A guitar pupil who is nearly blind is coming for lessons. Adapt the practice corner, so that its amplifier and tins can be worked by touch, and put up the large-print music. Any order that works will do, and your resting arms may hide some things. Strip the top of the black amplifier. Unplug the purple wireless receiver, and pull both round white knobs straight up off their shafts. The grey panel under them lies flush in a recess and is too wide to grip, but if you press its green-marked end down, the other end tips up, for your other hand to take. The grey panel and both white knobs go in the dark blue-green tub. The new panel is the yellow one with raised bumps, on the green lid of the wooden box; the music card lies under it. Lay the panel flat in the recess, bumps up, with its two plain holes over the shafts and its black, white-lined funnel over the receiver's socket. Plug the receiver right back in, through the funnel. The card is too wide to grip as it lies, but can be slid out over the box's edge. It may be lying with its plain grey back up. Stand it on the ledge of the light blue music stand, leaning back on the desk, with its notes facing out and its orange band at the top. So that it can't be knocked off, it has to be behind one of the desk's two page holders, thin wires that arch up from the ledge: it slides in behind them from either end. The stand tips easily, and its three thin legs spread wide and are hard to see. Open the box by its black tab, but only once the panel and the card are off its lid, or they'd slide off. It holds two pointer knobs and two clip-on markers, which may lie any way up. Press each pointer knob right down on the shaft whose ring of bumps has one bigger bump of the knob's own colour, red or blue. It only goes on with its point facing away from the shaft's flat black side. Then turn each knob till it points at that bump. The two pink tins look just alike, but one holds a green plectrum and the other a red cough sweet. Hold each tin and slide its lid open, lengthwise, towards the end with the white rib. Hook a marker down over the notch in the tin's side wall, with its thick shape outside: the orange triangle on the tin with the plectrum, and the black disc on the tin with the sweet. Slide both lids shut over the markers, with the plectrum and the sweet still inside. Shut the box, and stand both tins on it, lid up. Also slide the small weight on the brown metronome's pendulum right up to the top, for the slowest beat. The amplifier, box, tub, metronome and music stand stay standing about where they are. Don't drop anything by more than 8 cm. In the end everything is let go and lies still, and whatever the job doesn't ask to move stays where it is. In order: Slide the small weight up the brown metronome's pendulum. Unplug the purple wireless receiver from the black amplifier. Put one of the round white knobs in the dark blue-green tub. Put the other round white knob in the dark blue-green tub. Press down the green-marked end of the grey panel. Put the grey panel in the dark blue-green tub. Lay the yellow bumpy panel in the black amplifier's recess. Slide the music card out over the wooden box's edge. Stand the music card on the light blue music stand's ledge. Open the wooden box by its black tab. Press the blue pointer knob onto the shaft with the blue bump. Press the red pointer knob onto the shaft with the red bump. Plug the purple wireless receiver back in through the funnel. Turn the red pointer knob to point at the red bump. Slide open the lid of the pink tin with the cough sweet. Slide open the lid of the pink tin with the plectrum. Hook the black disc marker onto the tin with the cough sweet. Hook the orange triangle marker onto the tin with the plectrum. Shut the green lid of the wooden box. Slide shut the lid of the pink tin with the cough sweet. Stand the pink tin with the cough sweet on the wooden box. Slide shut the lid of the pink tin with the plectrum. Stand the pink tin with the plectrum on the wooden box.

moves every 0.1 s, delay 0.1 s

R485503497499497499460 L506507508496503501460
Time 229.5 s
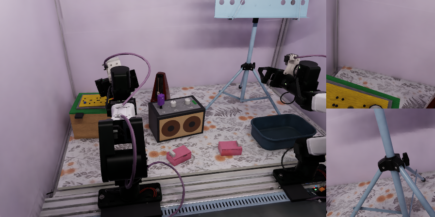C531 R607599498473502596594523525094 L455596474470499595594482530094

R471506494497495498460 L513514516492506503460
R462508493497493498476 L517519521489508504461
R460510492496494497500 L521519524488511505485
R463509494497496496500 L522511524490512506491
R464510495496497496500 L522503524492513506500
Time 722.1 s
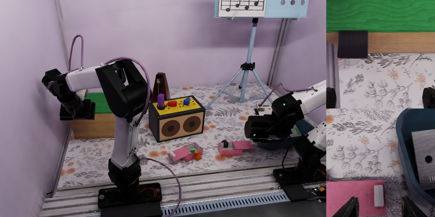C531 R589646451498565576600495507033 L424631457498581559600501503071

R501517490507498503500 L558480504513529497500
R502516491506498503500 L555482505513527496500
R503509496505500503500 L557481505514528497500
R503502501504502504500 L559481504515528497500
R502497504504502504500 L556481504514526497500
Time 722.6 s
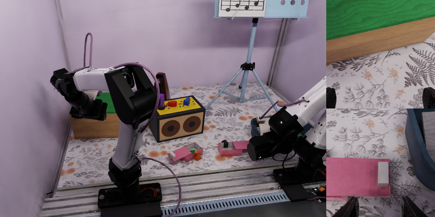C531 R589653446495562578599495511033 L438629455511579561598502480071

R503497504504501502500 L558478504517526499500
R504497504504500500500 L558477505519525501500
R504498503504500500500 L554479505519522501500
R504498503503500499500 L555478506520522501500
R503498502 L554479507521522501500
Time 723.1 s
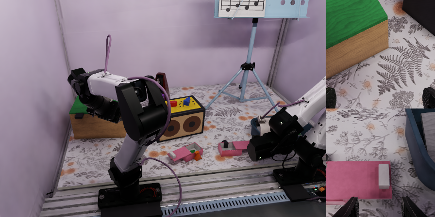C531 R589653447494561579600498509033 L454626454521575563591509459071

R503498502 L552481508520521500500
R503499501 L553481508521521499500
R502500501 L553481509521520497500
R502500500 L554483508520520496500
L556485507519520495500
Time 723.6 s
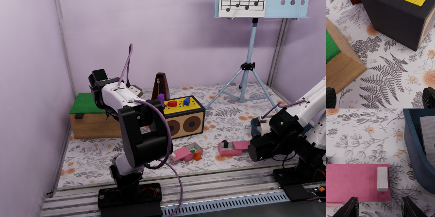C531 R589652447494559580600498510033 L471626453530568567579521443071

L555486507518520494500
L554489507516519494500
L539487507514514494500
L539487507514514494500
L541489507513515493500
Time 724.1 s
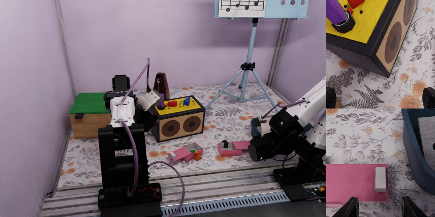C531 R590652447494559580599497510033 L489628453545560566567527430071

L551494504513518493500
L543491504511516493500
L541491505510514492500
L542492506509514491500
L549499503508517491500
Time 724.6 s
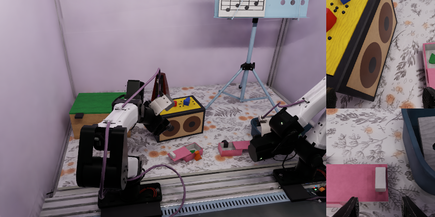C531 R590652447494559580599497510033 L501631453555556562557529423071

L543497502508516491500
L541495503507515490500
L543494504507515490500
L550498502506517490500
L544496500505516490500
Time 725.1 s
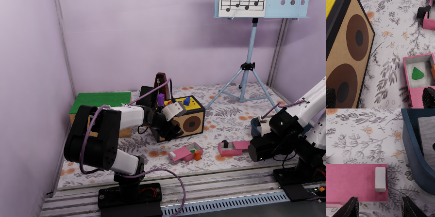C531 R590652447494559580599497510033 L514639453565556552546525415071

L542496501504515490500
L543495501502515490500
L550499499500518490500
L544493498501516490500
L544490502501516490500
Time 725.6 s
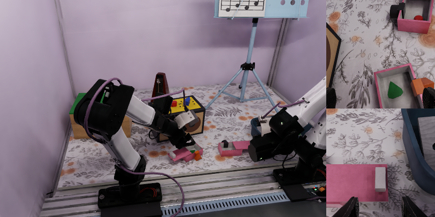C531 R590652447494559580599497509033 L526651451569562537535516408071

L548483504501516488500
L553486505500518488500
L546487501499516489500
L541486499499515489500
L538483499499514488500
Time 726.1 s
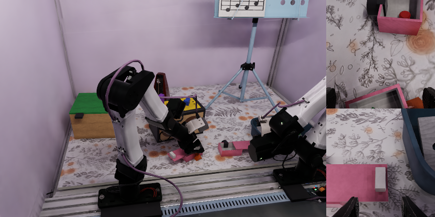C531 R590652447494559580599497509033 L535659452570567524526508404071

L538483499499514488500
L535484497499513489500
L532482496499513489500
L531481497500512488500
L529481497499512488500
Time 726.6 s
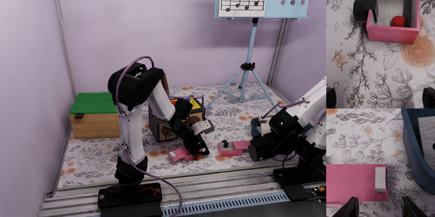C531 R590652447494559580599497509033 L541662452570569517521504402071

L527483495499512489500
L528482495499512489500
L528482495499511489500
L525481495499511489500
L522480494499510489500
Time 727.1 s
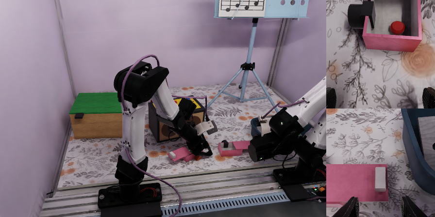C531 R590652447494559580599497509033 L544664453570570514518502402071

L520478495500509489500
L519478494500509489500
L519478494500509489500
L519478494500509489500
L517480494500509489500
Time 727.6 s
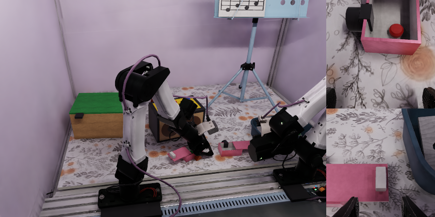C531 R590652447494559580599497509033 L546663453571569513517501401071

L514484494500508491500
L510488494500506493500
L507491496500504495500
L505493498501503496500
L502495500
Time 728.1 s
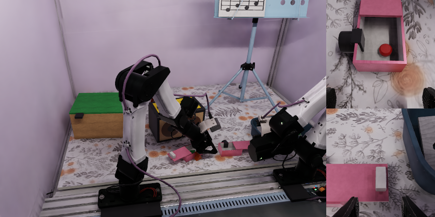C531 R590652447494559580599497509033 L549660451577564508511499401071

L501497501
L499499502
L499500502
L498500501
L498500501
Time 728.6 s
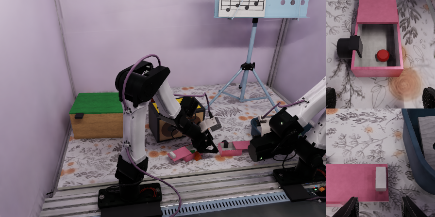C531 R590652447494559580599497509033 L550659451578562507509499400071

L498500501
hold
L499501500
L499502500
L499502500
L498502501
L498502500
L499502500
R500506507 L506507500
R499510512 L510511501
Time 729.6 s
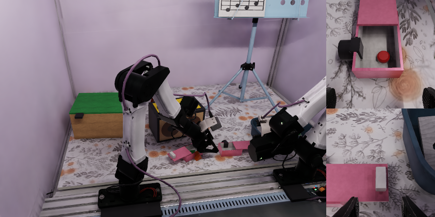C531 R589652447494559580599497510033 L550658451579562507509500400071

R499514515 L514514503
R502513512 L512514503
R500511510501497498500 L512511505
R500509509501497499500 L511507506499498500500
R502510510 L512507506
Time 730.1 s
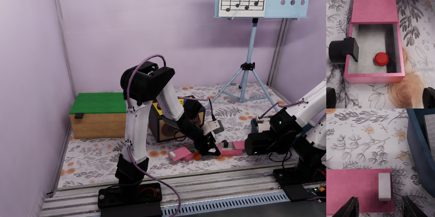C531 R588655451494560580600499509033 L553662451578562506508501400071

R503510510 L511509505
R502510509 L510510504
R502510509 L510510503
R501509507 L510509503
R502508505 L508506503
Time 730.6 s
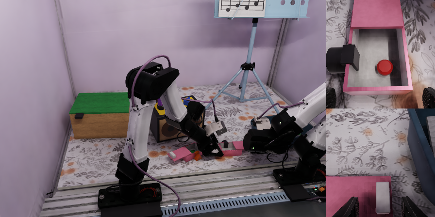C531 R589658454494560580600498509033 L556664452578563506508500400071

R502506503 L505505503
R504505502 L503504503
R505505502 L503504502
R506505502 L503504502
R505504501 L503505502
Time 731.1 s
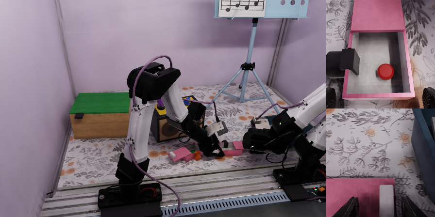C531 R588658454493560580599498510033 L557664452578562507508501400071

R503502501 L503504502
L502503501
hold
hold
hold
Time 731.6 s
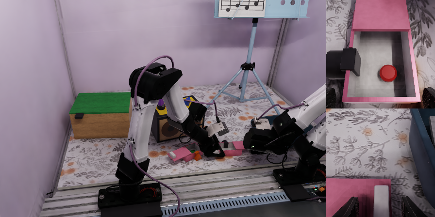C531 R589659455493559580599497510033 L557665453578563507509499400071

hold
R501501500500501499475 L500500500500500501475
R501501500500501499475 L500500500500500501475
R501501500500501499485 L499500500500500501484
L499501499500500501495
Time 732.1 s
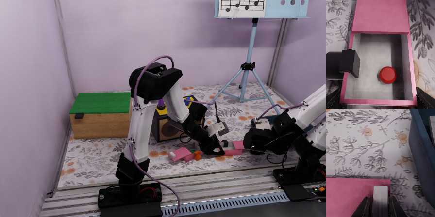C531 R589659455493559580599497510012 L558665453578563507510500400052

L499501499500500500495
L499501499500500500495
R491500498500500500505 L499501499500500500505
R482500498 L499501499
R474499497 L499501498
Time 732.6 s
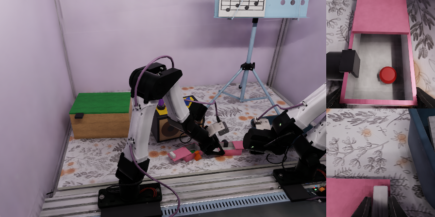C531 R589659455495559581600497509012 L558665453578563508510500401052

R470500496 L499501498
R478500496 L499501498
R480500496 L499501498
R483501496 L499501497
R481501495 L499501497
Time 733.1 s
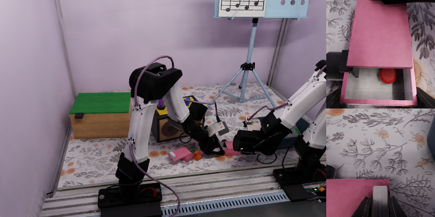C531 R581659455496558581600497508012 L558665453578563508511500401052

R484500496 L499501498
R487501496 L499501498
R489501496 L499501497
R486501496 L499501498
R486501495 L499501498
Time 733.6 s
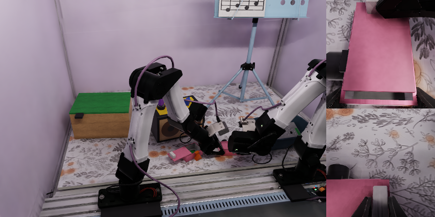C531 R577659455496558581600496508012 L558665453578563508511500401052

R486501495 L499501498
R488501496 L499501498
R490501496 L499501498
R490502496498498501500 L499501498
R490502495498498501500 L499501498
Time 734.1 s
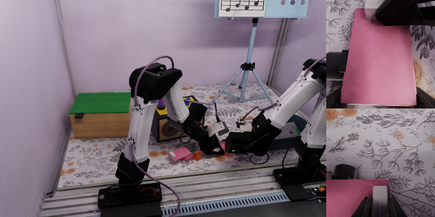C531 R575659454497558582600495507012 L558665453578562509511500401052

R490502495498498501500 L499501498
R490502495498498502500 L499501498
R490502495497498502500 L499501498
R491502495497497502500 L499501498
R490502495497497502500 L500501498
R490502495497497502500 L500501498
R491502495497497502500 L499501498
R491502496497498502500 L500501498
R490502495497497502500 L500501498
R490502495497497502500 L500501498
R491502495497497502500 L499501498
R490502495497497502500 L500501498
R491502495497497502500 L500501498
R490502495497497502500 L500501498
R491502495497497502500 L499501498
R491502495497497502500 L500501498
R490502496497498502500 L499501498
R490502495497497502500 L499501498
R490502495497497502500 L500501498
R491502495497497502500 L500501498
R491502495497498502500 L499501498
R490502495497498502500
R495501498499499501523 L500501499
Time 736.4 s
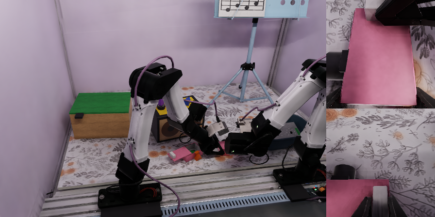C531 R575659455497557582600495507012 L558665453578562508510500401052

R500500500500500500523 L500501500
R500500500500500500516
hold
R499492490
R499484482
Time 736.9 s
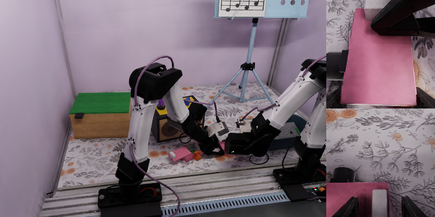C531 R575659455498556583600494506034 L558665453578562507510500400052

R507477479
R513472480 L500501504
R528475489 L500501505
R536478496 L500501505
R529486500 L500501505
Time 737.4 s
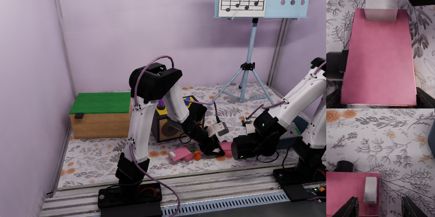C531 R579652449496557582600496508034 L558665452578562506508499400052

R522494500 L500500505
R511498499 L500500505
R505500499 L500500504
R504500499 L493488504
R503500499 L486476504
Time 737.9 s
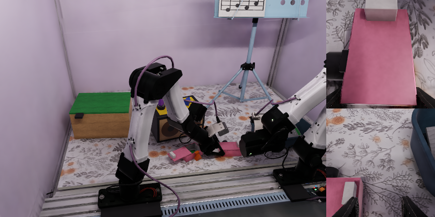C531 R584650449497557582600496506034 L558665452578562506508499400052

R502500499 L478465502502497500500
L475454502503496498500
L472450503506493496500
L470452501506490496500
L470459499505489497500
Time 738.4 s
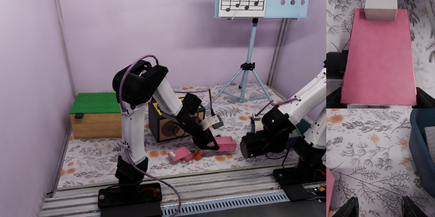C531 R585650449498557582600495507034 L549655450576565508514496401052

L468462499504487498500
L467463501504485498500
L467465502504484498500
L465465502504483498500
L464467503503482498500
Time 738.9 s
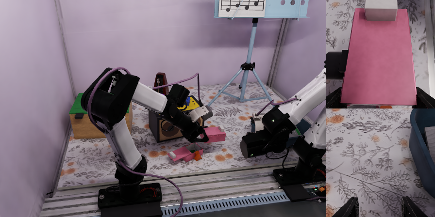C531 R585650449497557582600495507034 L537643446573566521528499404052

L464469503502483498500
R491493497499498500500 L463471503502482498500
R483488495499496499500 L462472503502482498500
R476483494499495499500 L464471505503483498500
R477485495499496499500 L476475507504487498500
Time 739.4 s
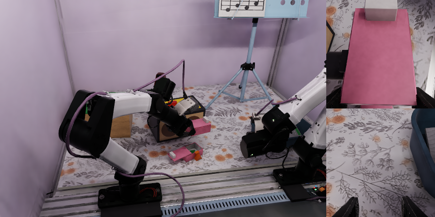C531 R584649448496557582600495508034 L522634444566567534547499412052

R476492494499495498500 L481476509505489497500
R477498494499495496500 L486473511506491497500
R475499493499494497500 L486469514508491496500
R473499493498495499500 L488466516510491495500
R474499493498495501500 L491466516511493495500
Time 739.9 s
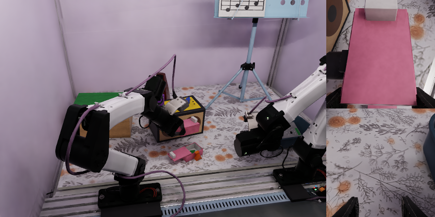C531 R577647447495557582599492512034 L513633442559571539558496419052

R476499494498496501500 L493469515510494495500
R478499494498496501500 L494470515510495495500
R479499495498496501500 L495470515511495495500
R479499495498496501500 L495470515511495495500
R479499495498496501500 L496469515511496495500
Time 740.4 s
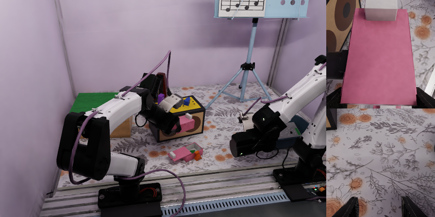C531 R573647445493558581598491515034 L509631442556571542563496422052

R481498495498497502500 L498470516511497495500
R484498496498498502500 L500471516512498495500
R487498496498498502500 L503473515512499495500
R488498497 L504473515512499495500
R488498497 L504473515512499495500
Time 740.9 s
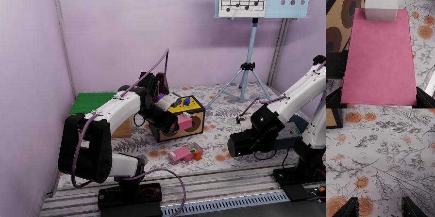C531 R571647445491558581598491517034 L508629442555571544565496424052

R488498497 L504473515512499495500
R490498497 L504475515511499496500
R493499498 L504479514510499496500
R497500499 L503486512507500497500
L502492508505500498500
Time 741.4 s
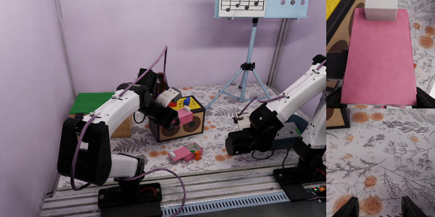C531 R568647444489559580598493518034 L508624444557566549565500424052

L501496505
L502498501
hold
L501501498
L501501498
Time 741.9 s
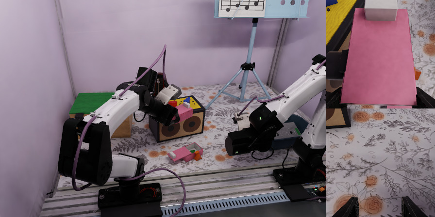C531 R568647444489559580598493519034 L508623446557564552566502425052

L501501498
L501502498
L501502498
L500502499
L500502499
L500502499
hold
L500502499
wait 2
R486501497500498499500 L486496501499494501500
R472503493500495499500 L473491503499489501500
R459505490500492498500 L462485503499484501500
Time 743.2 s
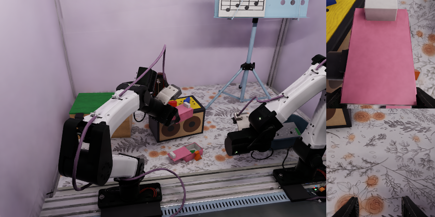C531 R566647444489559580598492519034 L507623447556564552567501426052

R454506488500490499500 L459482504500483500500
R452505488499489499500 L461484502499485500500
R451505487499489499500 L461487501498485500500
R450505487499488499500 L462491502497486500500
R450506487500488499500 L463492503497486500500
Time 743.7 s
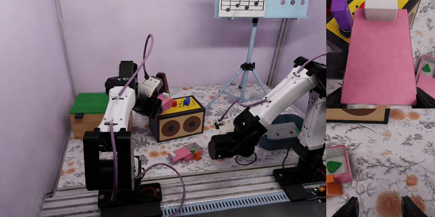C531 R550649439483560578595489529034 L490616450541563566584503446052

R451506487500488499500 L464493505497486499500
R450505487500488499500 L465494508498486499500
R449504486500488499500 L465495510499486499500
R449504486501488499500 L465495511499486499500
R450504486501488499500 L464495514500485499500
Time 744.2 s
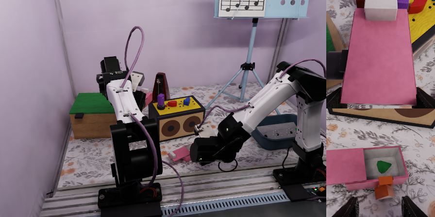C531 R532652435474560576590486541034 L475614453525564572594502466052

R450505487501488499500 L462494518501485500500
R450505487501488500500 L461493521503484500500
R464502491501491501500 L458493524503482501500
R479500494501494501500 L455494526504480501500
R491498497500496501500 L455494525504480502500
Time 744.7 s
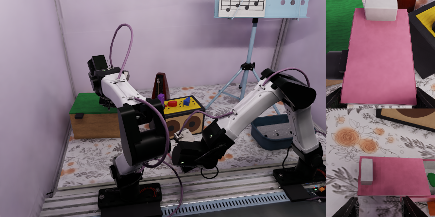C531 R516655430467559573584483552034 L462615459513566574599500483052

R494497498 L453495526504478502500
R494497498 L451495527504478503500
R495498499 L452495528504478503500
R496498499 L451494529505478503500
R497498500 L451495530506477504500
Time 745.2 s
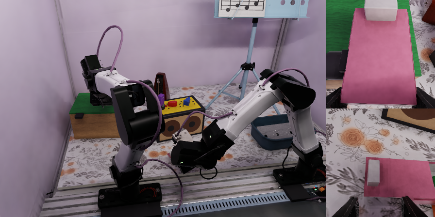C531 R514655430465559573583483554034 L448619468499567574600499503052

L454494527506479504500
L454495528506478504500
L453495529506478504500
L458493526506480504500
R502499501 L459496525506481504500
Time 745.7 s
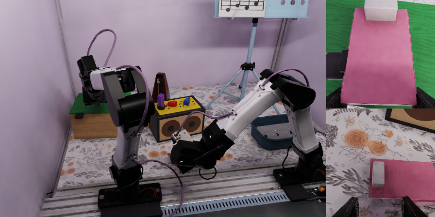C531 R514654429464559572582484555034 L435623478484567572597499523052

R502499501 L462497523506482504500
R502499501 L465496522506483504500
R502499501 L472500516506487504500
L479500510506490504500
L484500506506492504500
